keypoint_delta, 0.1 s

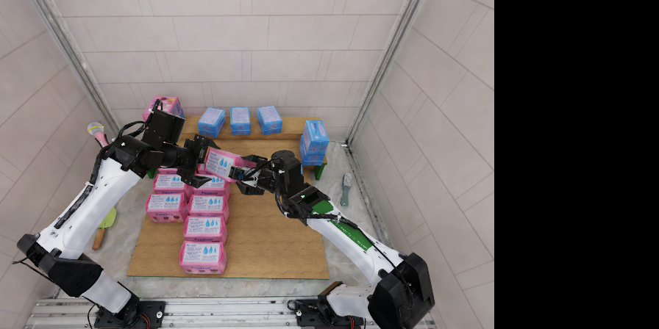R -26 563 444, -74 30 60, -28 67 -69, 69. L -108 525 440, 60 69 42, -29 67 -69, 92. Camera 860, -1 77 64, 100 1 0

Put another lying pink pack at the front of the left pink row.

R500500500488527472512473528 L517516510496504498500497503
